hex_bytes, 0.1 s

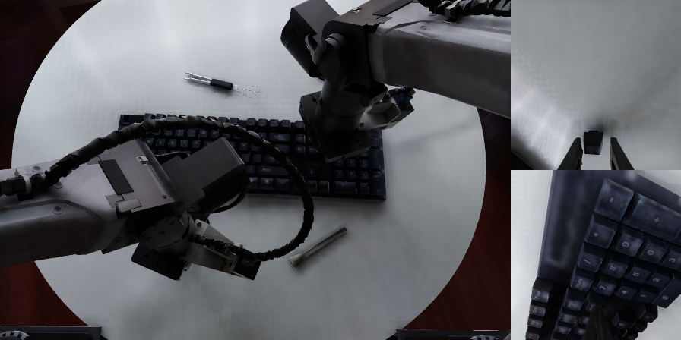R 107 508 241, 0 100 -1, 31 -1 -95, 0. L -103 528 95, -1 100 -1, -38 -1 -93, 27. Camera 549, 0 93 38, 100 0 0

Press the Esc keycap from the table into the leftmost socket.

800800800800800800FFF800800800800800800FFF
